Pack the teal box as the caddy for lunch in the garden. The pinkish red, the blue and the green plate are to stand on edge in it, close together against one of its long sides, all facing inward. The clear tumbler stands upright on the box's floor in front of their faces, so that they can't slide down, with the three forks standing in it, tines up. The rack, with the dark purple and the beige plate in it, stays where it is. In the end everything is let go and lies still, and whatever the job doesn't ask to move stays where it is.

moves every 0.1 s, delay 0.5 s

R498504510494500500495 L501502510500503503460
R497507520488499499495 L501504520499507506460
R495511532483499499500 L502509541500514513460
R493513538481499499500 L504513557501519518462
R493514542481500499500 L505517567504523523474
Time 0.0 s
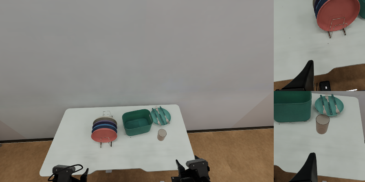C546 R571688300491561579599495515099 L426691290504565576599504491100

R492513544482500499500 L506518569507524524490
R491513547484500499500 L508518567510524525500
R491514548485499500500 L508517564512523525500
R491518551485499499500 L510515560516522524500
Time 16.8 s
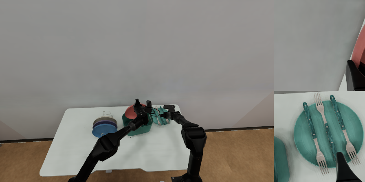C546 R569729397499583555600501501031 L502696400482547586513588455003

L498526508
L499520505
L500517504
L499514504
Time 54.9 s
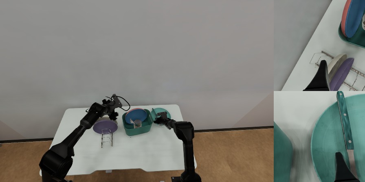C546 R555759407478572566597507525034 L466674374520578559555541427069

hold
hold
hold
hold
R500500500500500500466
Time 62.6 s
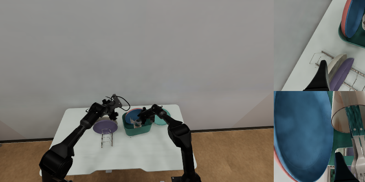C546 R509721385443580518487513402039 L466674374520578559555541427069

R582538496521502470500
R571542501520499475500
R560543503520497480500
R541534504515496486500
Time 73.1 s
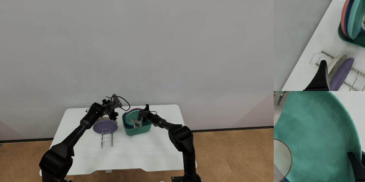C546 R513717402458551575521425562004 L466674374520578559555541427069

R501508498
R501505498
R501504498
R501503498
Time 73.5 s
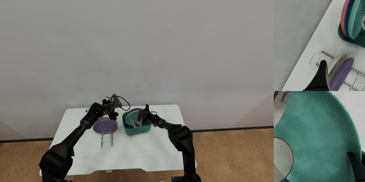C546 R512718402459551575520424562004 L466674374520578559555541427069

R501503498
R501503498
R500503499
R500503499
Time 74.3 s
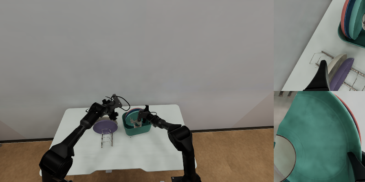C546 R513719401459551575519424562006 L466674374520578559555541427069

R501502499
R501502499
R501502499
R500502499
R500502499
hold
R501503498499501500514
R500505497499500500509
R499505497499500500515
R498503498500500501508
R499496499501500501505
R501490499
R503483497
R506477495
R511467491
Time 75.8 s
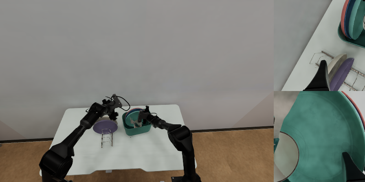C546 R513721400459554574518425564021 L466674374520578559555541427069

R516458488504501502500
R528449490505501503500
R536445493506501503500
R542447493506501502539
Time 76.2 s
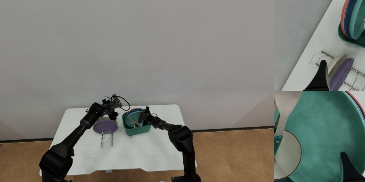C546 R514720398459555573518426565022 L466674374520578559555541427069

R543451491505501501539
R534463492503501501525
R524471494502501501506
R511480497
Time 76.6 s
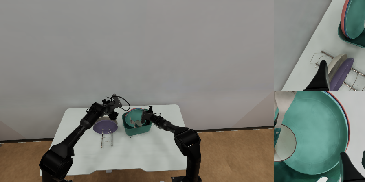C546 R524707393459552575519425563028 L466674374520578559555541427069

R503485500503499502500
R500487501503499502500
R500487502503499502500
R500487503503500502500
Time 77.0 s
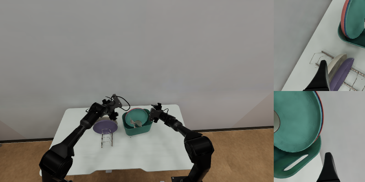C546 R535698391461551577519423561060 L466674374520578559555541427069

R500487503503500502500
R499488503503500502500
R499491503
R499493502
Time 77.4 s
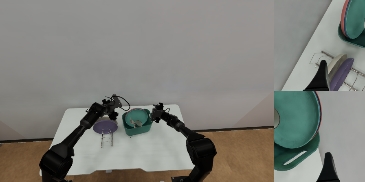C546 R536697391461552576519424562060 L466674374520578559555541427069

R500495502
R500497502
hold
hold
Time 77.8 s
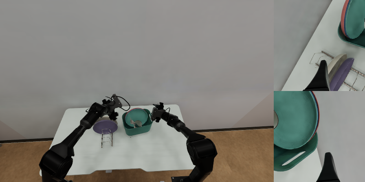C546 R536696391460550577520423561060 L466674374520578559555541427069

hold
hold
hold
hold
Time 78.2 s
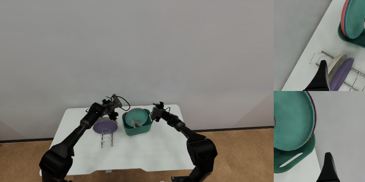C546 R535694391460549578521422559060 L466674374520578559555541427069

hold
hold
hold
hold
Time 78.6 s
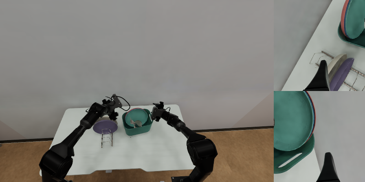C546 R535694391460549578521422559060 L466674374520578559555541427069

hold
hold
hold
hold
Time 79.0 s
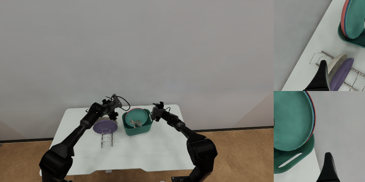C546 R535694391460549578521422559060 L466674374520578559555541427069

hold
hold
hold
hold
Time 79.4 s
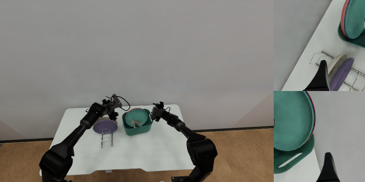C546 R535694391460549578521422559060 L466674374520578559555541427069

done
